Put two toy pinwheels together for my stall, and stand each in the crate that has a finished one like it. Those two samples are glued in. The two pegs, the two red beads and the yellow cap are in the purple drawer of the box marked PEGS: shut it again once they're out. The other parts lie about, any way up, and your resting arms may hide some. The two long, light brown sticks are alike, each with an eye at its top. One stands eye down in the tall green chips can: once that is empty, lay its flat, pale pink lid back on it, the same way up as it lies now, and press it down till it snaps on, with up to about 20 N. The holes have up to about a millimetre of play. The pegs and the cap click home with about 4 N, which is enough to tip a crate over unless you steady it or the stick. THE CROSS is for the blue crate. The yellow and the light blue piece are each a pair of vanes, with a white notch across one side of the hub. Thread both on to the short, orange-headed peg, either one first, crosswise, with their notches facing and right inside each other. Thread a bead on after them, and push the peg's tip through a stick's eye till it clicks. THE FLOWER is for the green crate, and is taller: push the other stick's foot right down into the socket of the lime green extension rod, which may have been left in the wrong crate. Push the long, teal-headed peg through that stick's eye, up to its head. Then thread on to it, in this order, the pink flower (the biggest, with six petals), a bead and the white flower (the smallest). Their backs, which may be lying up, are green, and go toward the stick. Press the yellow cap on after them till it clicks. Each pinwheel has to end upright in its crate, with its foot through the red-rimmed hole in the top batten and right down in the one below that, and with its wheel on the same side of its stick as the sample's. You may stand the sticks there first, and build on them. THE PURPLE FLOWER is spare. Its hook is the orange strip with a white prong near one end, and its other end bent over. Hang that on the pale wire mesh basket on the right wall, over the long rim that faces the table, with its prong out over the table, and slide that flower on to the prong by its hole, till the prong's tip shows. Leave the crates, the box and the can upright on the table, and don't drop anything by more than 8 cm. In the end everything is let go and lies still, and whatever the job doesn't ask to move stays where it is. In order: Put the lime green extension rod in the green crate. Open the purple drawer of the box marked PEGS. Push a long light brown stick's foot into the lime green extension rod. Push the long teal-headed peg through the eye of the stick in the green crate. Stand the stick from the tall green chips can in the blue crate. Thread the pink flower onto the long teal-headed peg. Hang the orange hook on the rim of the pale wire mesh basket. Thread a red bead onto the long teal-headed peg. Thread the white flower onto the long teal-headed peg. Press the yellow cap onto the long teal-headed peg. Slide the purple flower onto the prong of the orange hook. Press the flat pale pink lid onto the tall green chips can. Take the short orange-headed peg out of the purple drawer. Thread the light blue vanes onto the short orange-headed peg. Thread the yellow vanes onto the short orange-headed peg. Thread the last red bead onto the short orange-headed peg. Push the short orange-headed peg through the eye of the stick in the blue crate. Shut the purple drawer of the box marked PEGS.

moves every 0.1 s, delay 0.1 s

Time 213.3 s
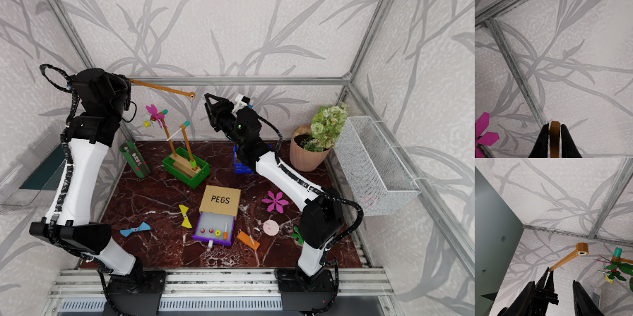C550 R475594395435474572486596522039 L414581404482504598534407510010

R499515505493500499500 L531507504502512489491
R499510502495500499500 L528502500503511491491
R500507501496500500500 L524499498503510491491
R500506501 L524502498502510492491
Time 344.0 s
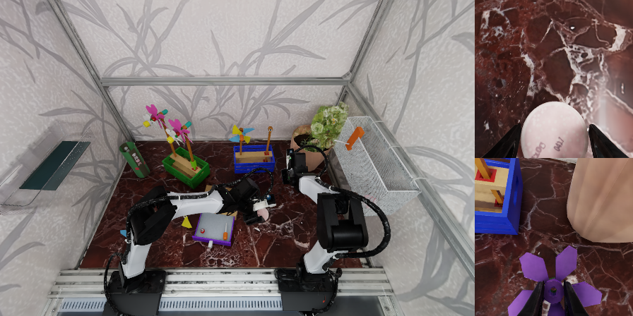C550 R564692389513573567597478504020 L526699345563576513513505401067

R514488476494499482490 L462495519501489505490
R514485472493499480490 L454496521501488506490
R512489477494499484490 L462497517501490505490
R514486481493499483490 L462496517501489505490
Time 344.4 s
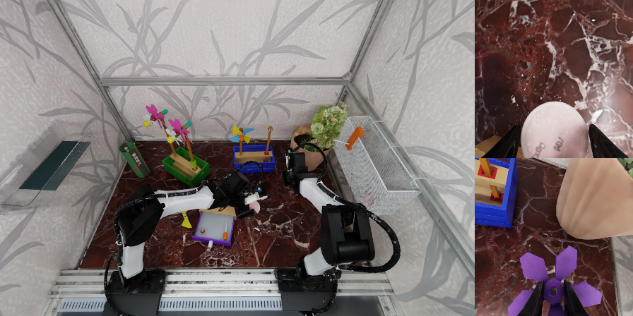C550 R566685385523571567593465505020 L516695351560577520523508403067

R517484485492499482490 L460497515501489505490
R518477486492499480490 L452498516500487506490
R514476491495499484490 L461500515500489505490
R515469495496498483490 L460499514500489505490
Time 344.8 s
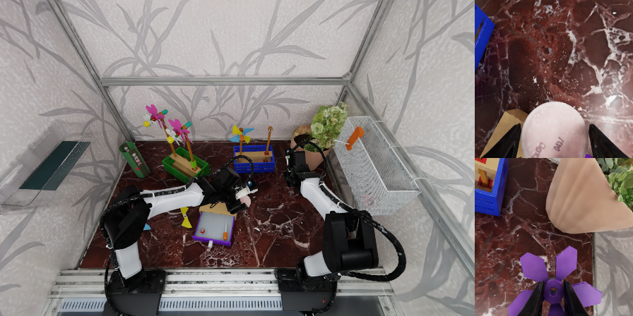C550 R570680382532570564588452508020 L506692356556578528532510406067

R515467497495498482490 L458500512500489505490
R517462499495497480490 L450500512500487506490
R514471498495498484490 L459501510500489505490
R513471497495498483490 L459500509500488505490
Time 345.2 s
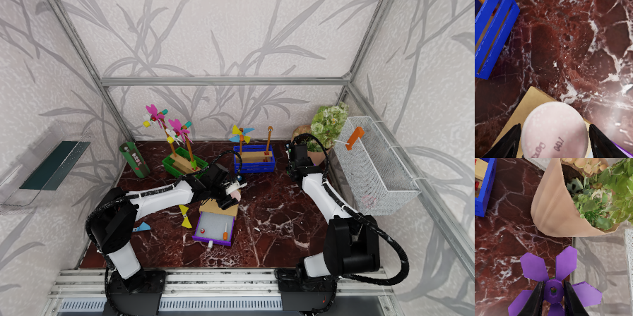C550 R573669383540565565580441511020 L495689360551578535541513410067

R512469496494497482490 L457502507500488506490
R511461498495497480490 L449503508499486507490
R510469498496498484490 L458503507499488506490
R509469497495498483490 L458502506500488505490
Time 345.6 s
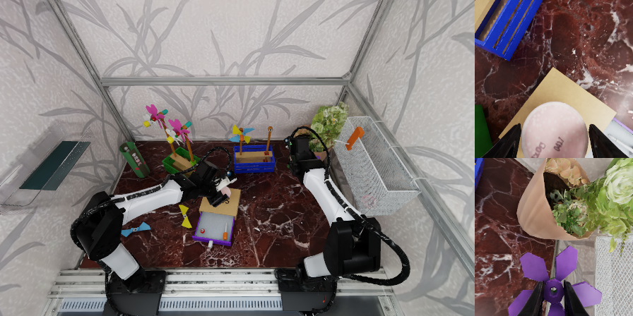C550 R575659384546560566571431514020 L484686363545579542551516415067

R509469496494497482490 L455504503499487505490
R508461498495497480490 L447505502499485506490
R507469498496498483490 L457504503499488505490
R508470497495498483490 L458504502499487506490
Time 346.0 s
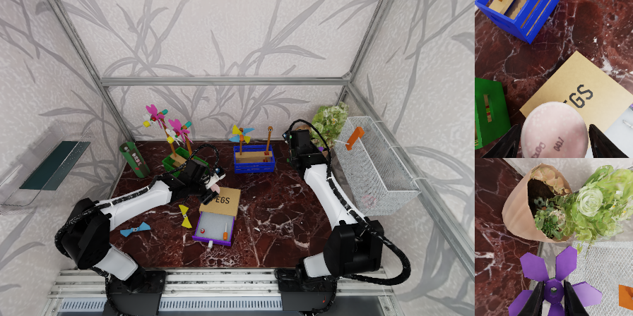C550 R576648385552553567560422517020 L473684364538579548560518422067

R508469496493498481490 L456506500499486506490
R508461497494498480490 L447507499498484506490
R507470498495499483490 L456507499498487506490
R514476496494500483490 L457505498498487505490
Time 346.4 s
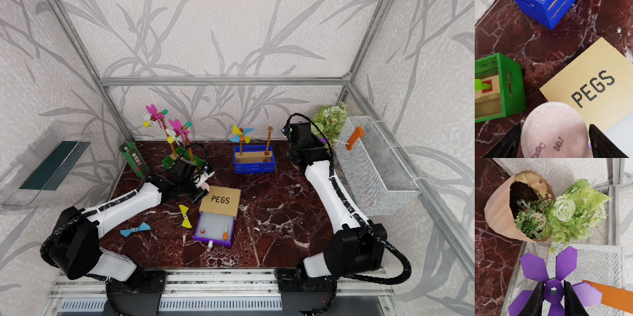C550 R576637385556546569548414518020 L461682365530579553569521430067

R521480495492500482490 L456507496498486506490
R525474495493500481490 L447508494498483506490
R522476496495500485490 L457507495498486506490
R516481496497501490490 L458506494498485505490
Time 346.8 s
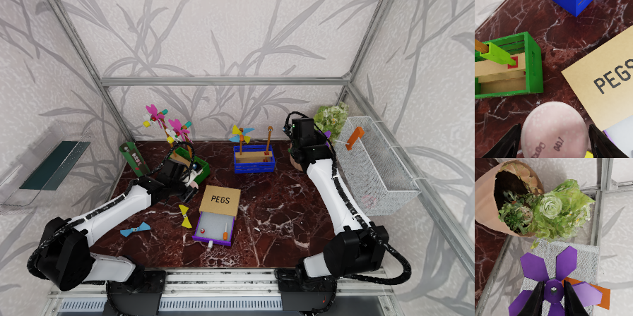C550 R581633385561542567535410525020 L450681365521579557576523440067

R510486497499501494490 L456507493498484505490
R507488497500502496490 L449508491497482506490
R507490497500502497490 L445506490498480506490
R507490497501502497490 L446505489498479506490
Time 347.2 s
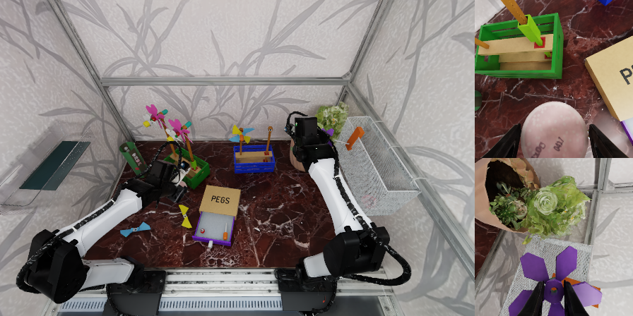C550 R581631385562541567532409527020 L438679364511579561584526452067

R507492497501502497490 L451507488497480505490
R506493497500502498490 L451505488497479505490
R505494498 L449504488497478504490
R502496499 L456505488497481504490
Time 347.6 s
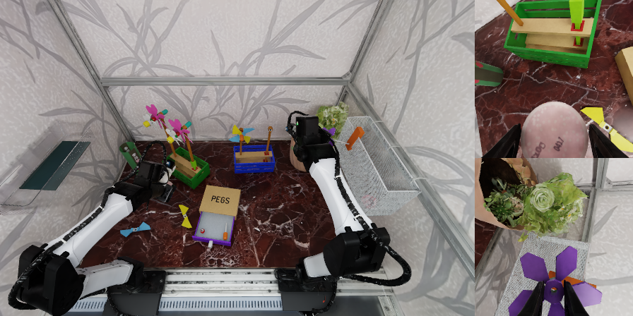C550 R583629384563539567530408526020 L425677363497578563591528470067

L455503488497479504490
R500503499 L455501489497477503490
R500503499 L462502491497481503490
R500503499 L462494495499479502490
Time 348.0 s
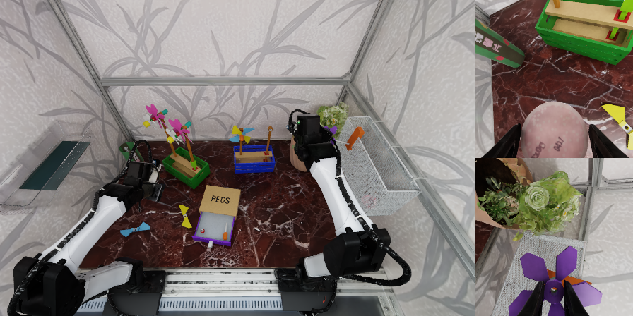C550 R583628384564539566530408525020 L413676361484578561595529488067

R500503499 L461485499501477501490
R500503500 L458476508503474500490
R499502500 L459475513503473499490
R499502500 L470487511500479500490
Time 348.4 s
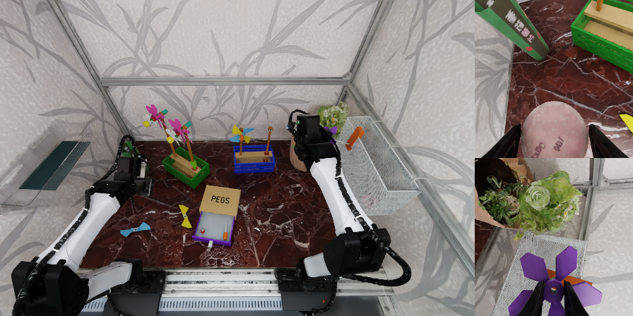C550 R583629384564539566530408526020 L403667364473575560596527510067

L475491515499481499490
L478491520499482497490
L477486527501481497490
L477486531502481496490
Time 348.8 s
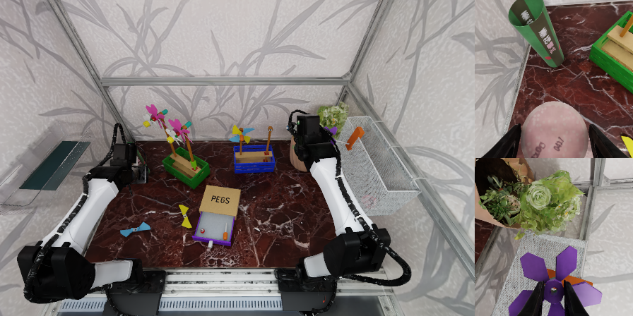C550 R583629384564540566530408526020 L398661372466574558594523526067

L477490532502481496490
L477492533502481496490
L481499522500485497490
L480502523500485497490
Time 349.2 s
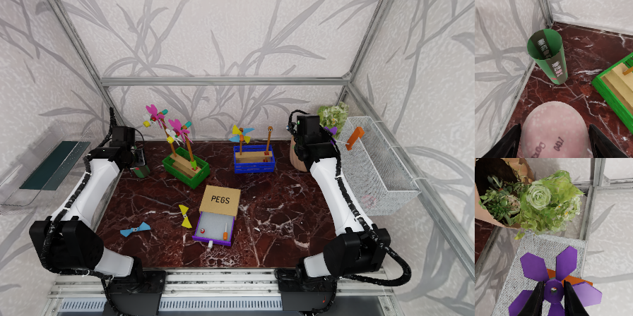C550 R583629384564540566530408526020 L394655384462573557590515540067

L477503526501484497490
L473501535502482496490
L478506524500486498490
L477510523500486497490
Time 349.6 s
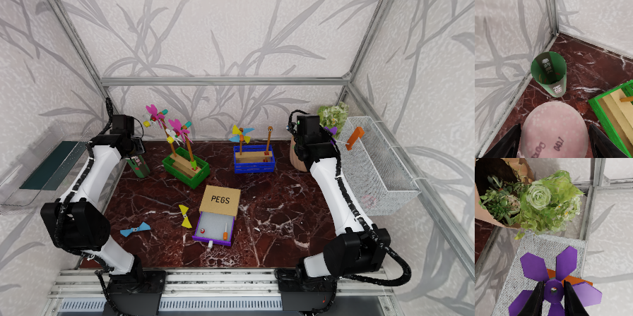C550 R583629384564540566530408526020 L390653395459572556585508552067

L475512524501485497490
L471511532502483497490
L474514525500485498490
L476519518499488498490
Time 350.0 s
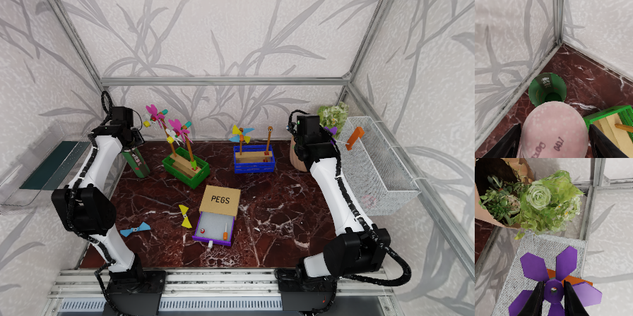C550 R583629384564540566530408526020 L385652405457571555579501561067

L478520512498490499490
L478519511498491500490
L479519512498491500490
L482519510498492500490
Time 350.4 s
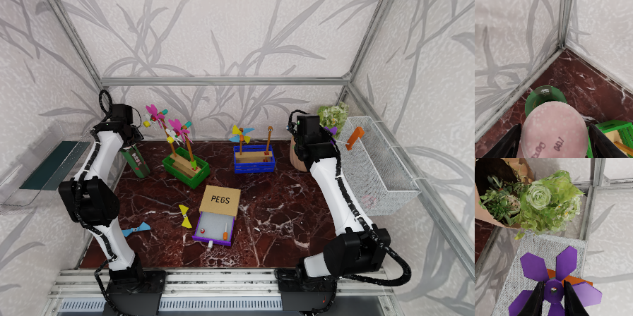C550 R583629384564540566530408526020 L382655409455572553575498566067

L482517509498493501490
L483516507498494501490
L483515507498494501490
L483515508498494501490
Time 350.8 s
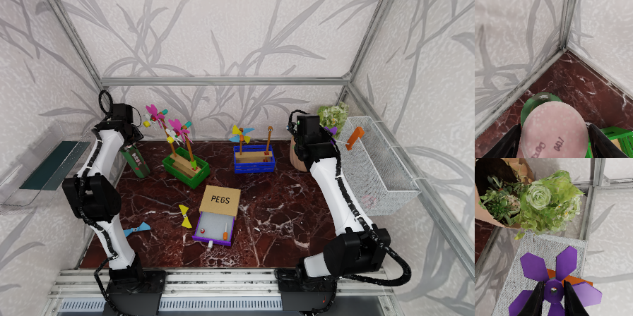C550 R583629384564540566530408526020 L380656411455572553573496568067

L483516508498494501490
L485516505498495501490
L486515502497495502490
L488514501497496502490
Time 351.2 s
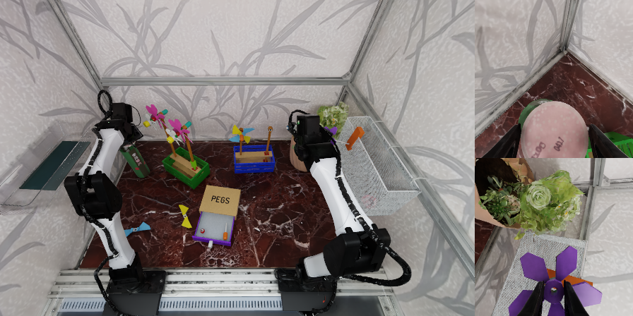C550 R583629384564540566530408526020 L379657413454572552572495570067

L488513501497496502490
L488513502497496502490
L488514502497496502490
L490512501497497502490
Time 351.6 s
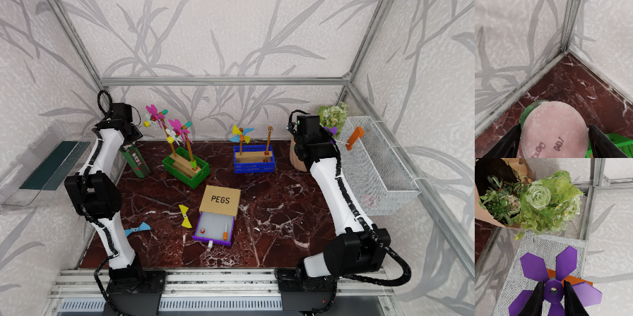C550 R583629384564540566530408526020 L378658413453572551571496571067

L493508500498498501490
L497502500
hold
hold
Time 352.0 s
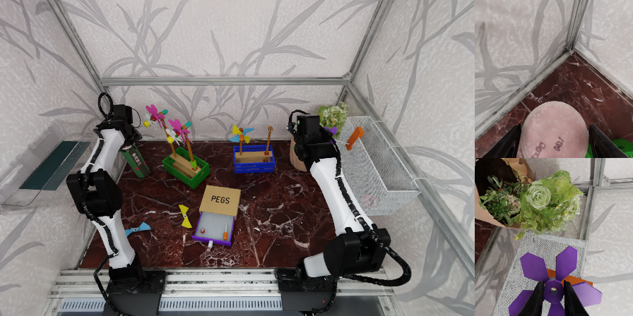C550 R583629384564540566530408526020 L376661413451572549569498572067

hold
R504503501500502500490 L500504498500500501490
R509505502499503500490 L500509497499500502490
R512506502498504500490 L500511496
R515507502498505499490 L501508496
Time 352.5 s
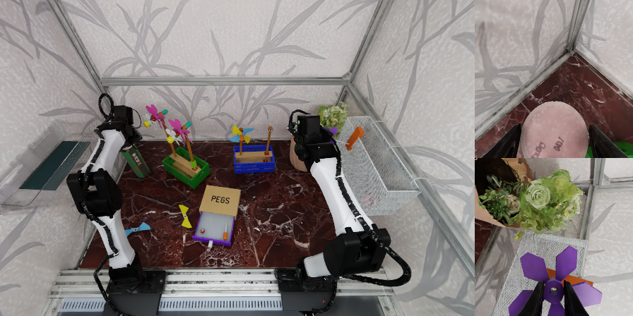C550 R585629384565540565531408525020 L375664413450573547569500573067

R510506503498504499490 L502501497499501501490
R505504503 L502501497
R503502502 L504509494496502499490
R503501501 L505515492494502498490
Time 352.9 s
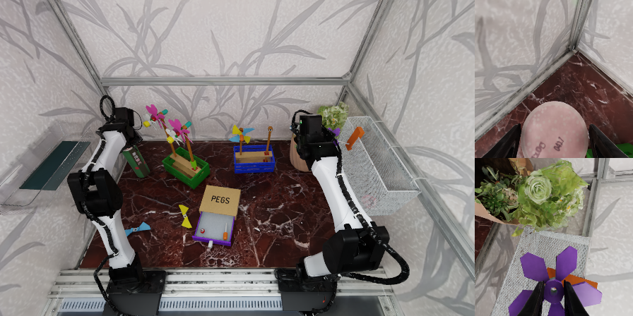C550 R586630384566541563531409526020 L375664413449572548568500573067

R503500501 L506520491493502498490
R503501501 L506524490491502497490
R503500501 L507526489490503497490
R503499500 L509529487489503496490
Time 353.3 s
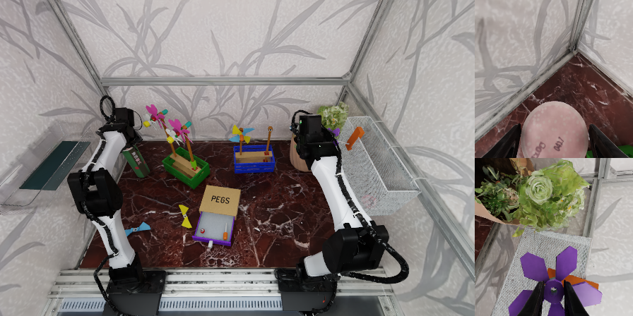C550 R587631384566541563531409527020 L374664414449571548568500573067

R502498500 L509532486488503496490
R501497500 L510534485487503495490
R501497500 L510537484486504495490
R500497500 L511538483485504494490
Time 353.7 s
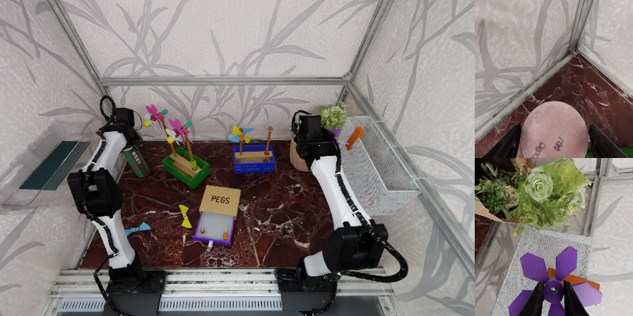C550 R587631384567541562531409527020 L374664414448571548568500574067

R500497500 L511538483485504494490
L511538482485504494490
L511538482485504494490
L511538482485504494490
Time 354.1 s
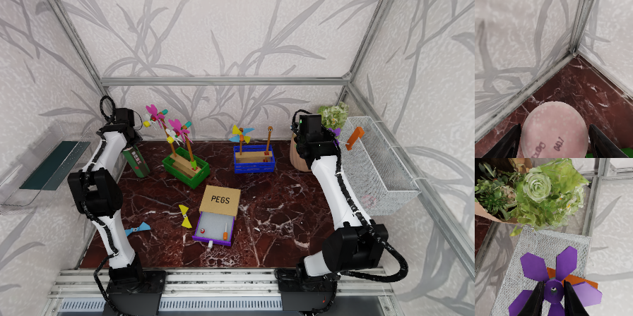C550 R587631384567540562531408526020 L374664414448570549568499574067

L511538481484504494490
L511538481484504494490
L511538481484504494490
L511538481484504494490
L513541477482504493490
L514545474480505493490
L516547472479505492490
L515546473479505492490
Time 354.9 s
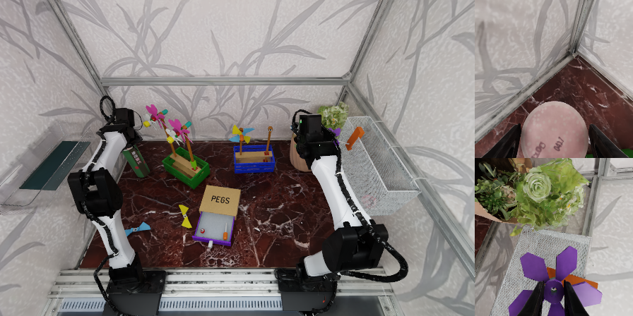C550 R587631384567540562531408526020 L374664414448570549568499574067

L516548472478505492490
L517550470477506491490
L518552468476506491490
L519554466475506490490
L519555466474506490490
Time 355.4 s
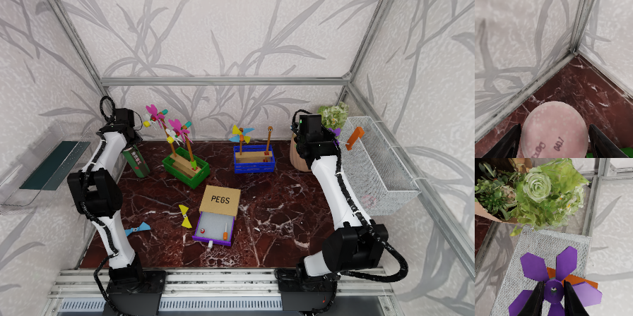C550 R587631384567540562531408526020 L374664413448571548568500574067

L519554468475506490490
L519554469476506490490
L519554470476506490490
L519554470476506490490
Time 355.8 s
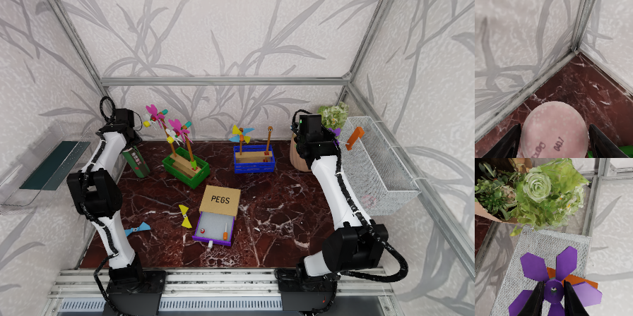C550 R587631384567540562531408526020 L374664412448571547568501574067

L519554470476506490490
L519554470476506490490
L519554471476506490490
L519554471476506490490
L523564464472507488490
L523565464472507488490
L523564464472507488490
L522564465472507489490
L522563466472507489490
L522564466472507489490
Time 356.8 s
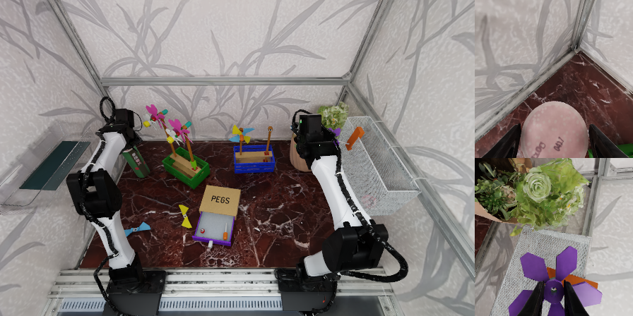C550 R587631384567540562531408526020 L375664412448572547568501573067

L522563466472507489490
L522563466472507489490
L522563466472507489490
L522563466472507489490
L522563466472507489490
L522563466473507489490
L522563466473507489490
L522563466473506489490
L500500500500500500490
hold
L501504499
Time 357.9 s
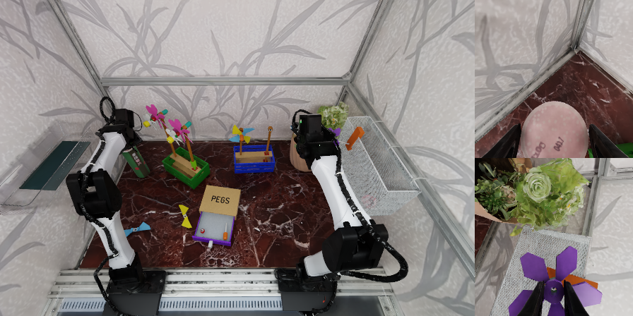C550 R587631384567540562531408526020 L375664412449572547568501573067

L502506498
L502506498
L513537479484504494490
L523568461471507488490
L532597440458508483490
L540624420445509477490
L538621422446508478490
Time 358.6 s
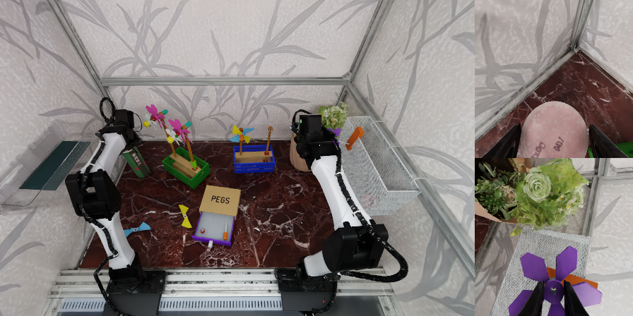C550 R587631384567540562531408526020 L375666411450572547569500573067

L500500500500500500490
hold
L500502499
L502504498
R502501500 L502504498498501499514
R504502500499501500490 L501504498498500499513
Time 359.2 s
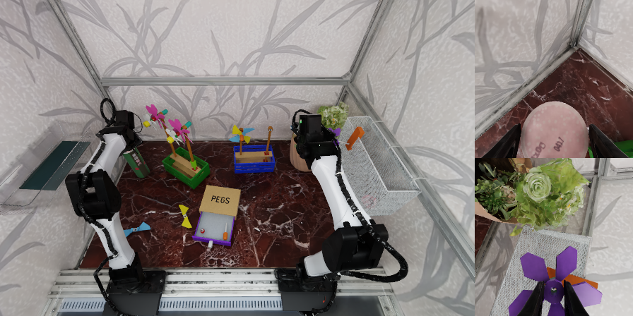C550 R587631384568540562531408526020 L375666411450572547569500573067

R506503500 L509494491498501499512
R506503501499501500490 L516484485
R507504501 L526480476499503500500
R509505502 L533475469501505501500
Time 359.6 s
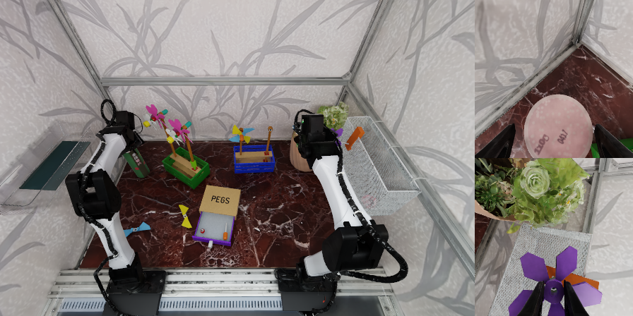C550 R590631384569541560532409525020 L377667409450575544568502573079

R509506502 L536472467502506502500
R509507503 L533483466503508503500
R508508503 L528498467503509503500
R508508502 L523510470502509503500
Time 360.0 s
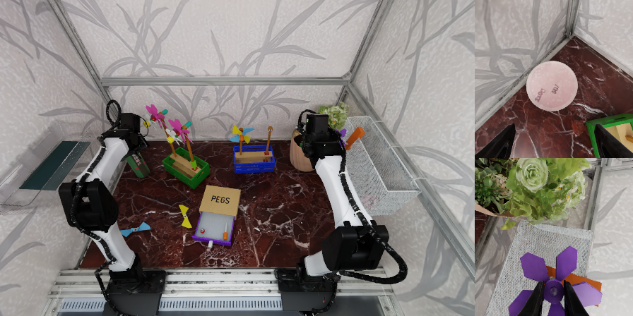C550 R593632384569541559532409526020 L387664398453574548574503567079

R505506502 L525509476504510502500
R501503502 L530505482506512501500
R498501502 L534504480506513500500
R498502501 L527497488506511500500
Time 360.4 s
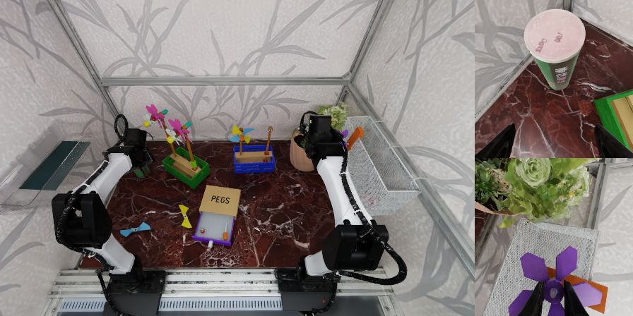C550 R595633384569542559532409527020 L394672388457575550579505561079

R499502501 L530497489505511498494
R499502501 L534500487504512496494
L541506480502514495500
L534503484502512495500
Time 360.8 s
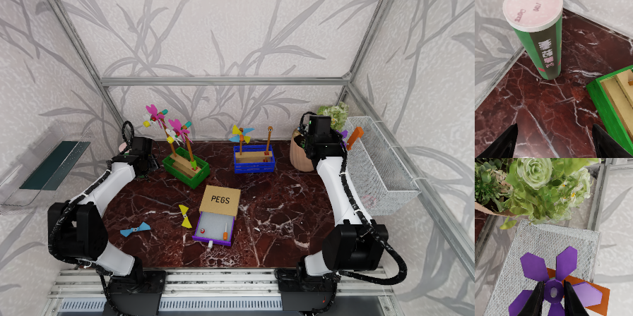C550 R595633384569541560532409527020 L403675383463575555585504552073

L534500485501511494493
L536501484501511493493
L542504477499513492500
L535503480499511493500
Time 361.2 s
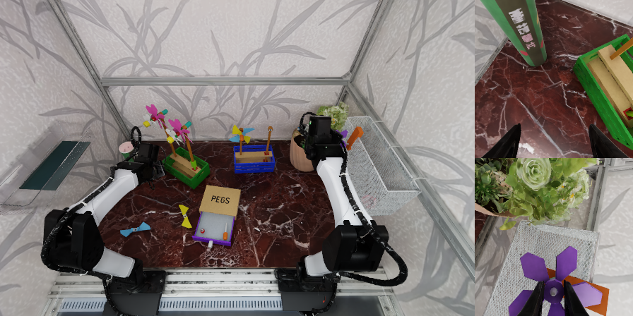C550 R594633384568541561531409526020 L413677379472577557590500543067

L534502478498510492492
L535504475496511491492
L540507468494512490500
L533504473495510492500
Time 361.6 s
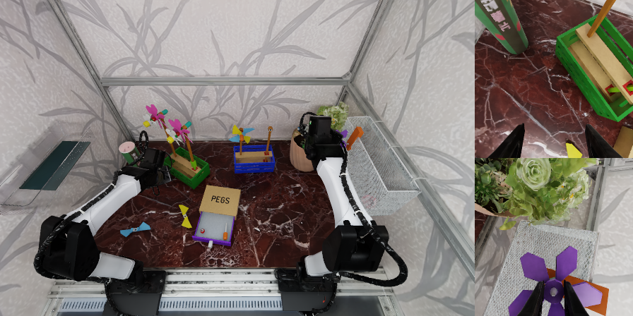C550 R594633384568541561531409526020 L423678373483580558594495534059

L532504471494510492492
L532505469492510492492
L537507463491511491500
L530505468492509493500
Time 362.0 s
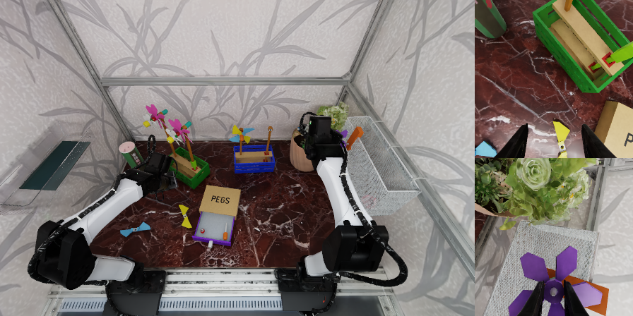C550 R594633384568541561531409526020 L431678368493583555596491526052

L528506466491509493493
L528507464490509494493
L533508459489510493500
L526506465491508494500
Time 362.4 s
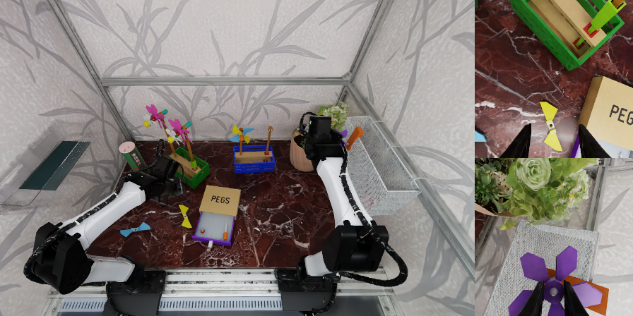C550 R594633384568541561531409526020 L442680359503588548598488516045

L524507464489508495492
L525509462488508496492
L530510457486509497500
L524508465489507497500
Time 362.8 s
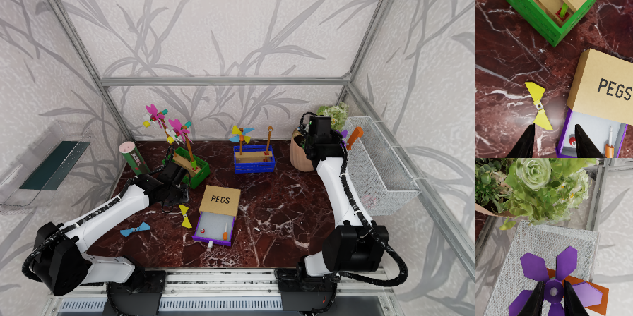C550 R594633384568541561531409526020 L450682350510592539599485509038

L523512468487505500492
L526516471486504503493
L531519469484505505500
L525513474488504503500
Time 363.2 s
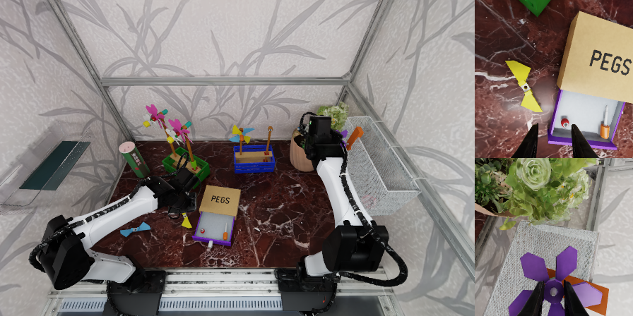C550 R594633384568541561531409526020 L459688342509596527599489504031

L523511478490503504493
L526512480490502505493
L534516480489503507500
L525513482491503506500
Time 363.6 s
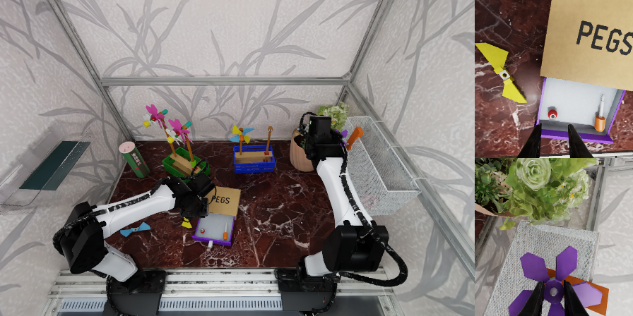C550 R594633384568541561531409526020 L468693338505598518600495501024

L525508484491503503500
L528502486491503500500
L535501487490505499500
L529502485490505499500
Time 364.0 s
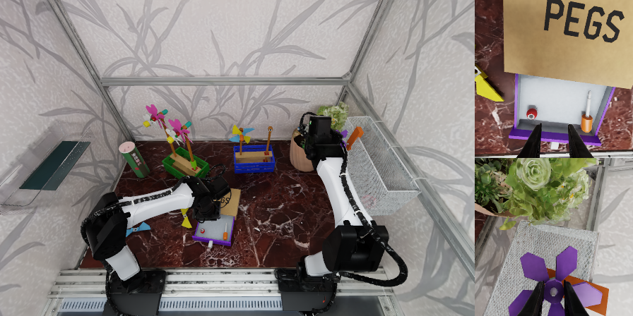C550 R594633384568541561531409526020 L479695337504599512600496498024

L521507484491504499500
L513509485492503499500
L511511486493503499500
L512510488494503499500
